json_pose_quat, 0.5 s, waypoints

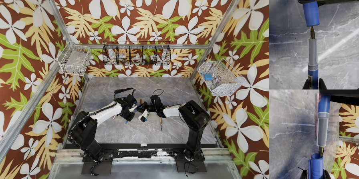R 324 33 77, 22 86 -46, 22 42 88, 16. L 242 98 88, 9 -20 -98, -59 -80 11, 10. Camera -119 67 884, 63 -1 -78, -1 -100 0
{"right": {"position": [0.324, 0.033, 0.077], "rotation": [0.035, 0.153, 0.841, 0.519], "gripper": 0.016}, "left": {"position": [0.242, 0.098, 0.088], "rotation": [0.084, 0.945, -0.308, 0.073], "gripper": 0.010}}

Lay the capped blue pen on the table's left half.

{"right": {"position": [0.318, 0.041, 0.082], "rotation": [0.032, 0.146, 0.842, 0.519], "gripper": 0.000}, "left": {"position": [0.237, 0.092, 0.088], "rotation": [0.085, 0.941, -0.320, 0.073], "gripper": 0.000}}
